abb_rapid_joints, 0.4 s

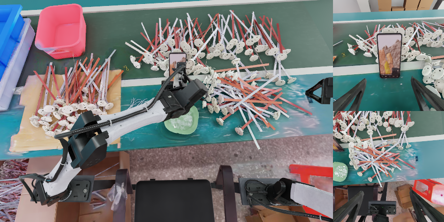R joints -13 79 98 -85 -6 -11, 278 -442 292, 44 2 -90, 1 -100 -2, 92. L joints -57 141 119 -26 -47 -39, 428 -37 102, 87 2 -50, 2 -100 -1, 92. Camera 49 3 708, 37 1 -93, 2 -100 0
T_ROB_R: MoveAbsJ [-13.0,78.6,98.3,-84.8,-6.5,-11.3], vmax, fine, tool0;
T_ROB_R: g_MoveTo 91.8;
T_ROB_L: MoveAbsJ [-57.3,141.2,118.9,-26.5,-47.3,-38.9], vmax, fine, tool0;
T_ROB_L: g_MoveTo 91.8;

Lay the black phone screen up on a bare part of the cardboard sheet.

T_ROB_L: MoveAbsJ [-56.0,145.7,125.3,-26.8,-47.6,-37.3], vmax, fine, tool0;
